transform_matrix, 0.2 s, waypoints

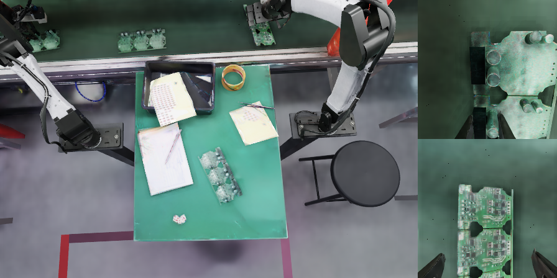R 403 -213 61, 46 9 -88, 20 -98 1, 92. L 412 635 19, -2 -23 -97, -99 -13 5, 24. Camera -237 4 889, 23 0 -97, -6 -100 -1
right matrix: 0.865 0.203 0.459 0.403 0.184 -0.979 0.087 -0.213 0.468 0.009 -0.884 0.061; gripper: 0.092
left matrix: 0.135 -0.991 -0.019 0.412 -0.964 -0.127 -0.232 0.635 0.227 0.050 -0.973 0.019; gripper: 0.024

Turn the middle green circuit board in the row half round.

right matrix: 0.865 0.203 0.460 0.402 0.184 -0.979 0.087 -0.212 0.468 0.009 -0.884 0.061
left matrix: 0.109 -0.994 0.012 0.424 -0.959 -0.108 -0.263 0.620 0.263 0.017 -0.965 0.020; gripper: 0.014
